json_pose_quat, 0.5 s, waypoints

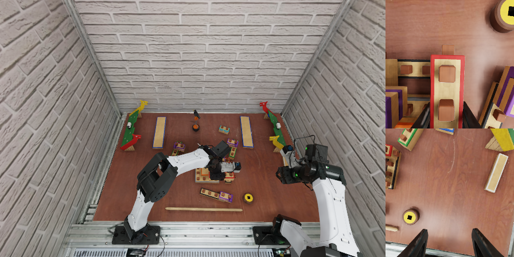R 210 -338 188, 42 7 -91, 17 -99 0, 57. L 257 -83 61, 1 -39 -92, -100 2 -2, 31. Camera -118 65 903, 63 0 -78, 0 -100 0
{"right": {"position": [0.210, -0.338, 0.188], "rotation": [0.017, -0.973, -0.084, -0.216], "gripper": 0.057}, "left": {"position": [0.257, -0.083, 0.061], "rotation": [0.136, 0.685, -0.701, 0.145], "gripper": 0.031}}

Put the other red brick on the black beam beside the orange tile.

{"right": {"position": [0.210, -0.337, 0.187], "rotation": [0.022, -0.973, -0.082, -0.213], "gripper": 0.058}, "left": {"position": [0.255, -0.079, 0.054], "rotation": [0.137, 0.686, -0.701, 0.139], "gripper": 0.000}}
